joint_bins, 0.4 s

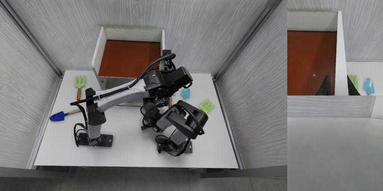R joints 54 87 11 76 51 89, 284 -58 163, 100 7 -1, -1 -2 -100, 23. L joints -70 107 117 -61 -63 -48, 286 -111 363, 94 5 -34, 5 -100 0, 23. Camera -183 -45 904, 49 2 -87, 7 -100 2

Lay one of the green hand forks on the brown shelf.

128 127 127 124 124 129 138 129 128 130 125 127 127 138
